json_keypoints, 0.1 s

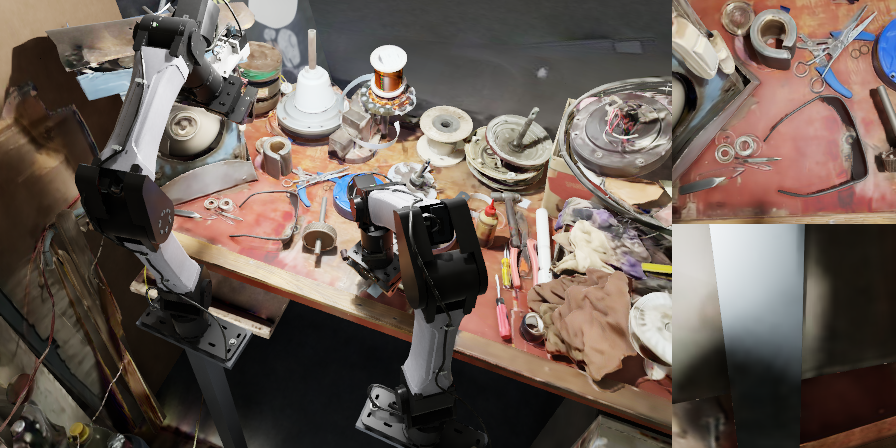R 228 -55 45, 8 -6 -99, -31 -95 4, 56. L 276 279 322, 49 2 -87, 0 -100 -2, 92. Camera -400 -253 999, 58 27 -77, 43 -90 0
{"right": {"points": [218.2, -47.5, 164.3, 239.8, -19.1, 43.6, 216.0, -91.5, 46.3]}, "left": {"points": [217.6, 276.4, 426.3, 275.9, 222.7, 320.2, 276.1, 334.7, 322.8]}}

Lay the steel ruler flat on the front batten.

{"right": {"points": [223.3, -47.1, 154.2, 248.5, -15.5, 35.0, 225.3, -88.1, 35.2]}}
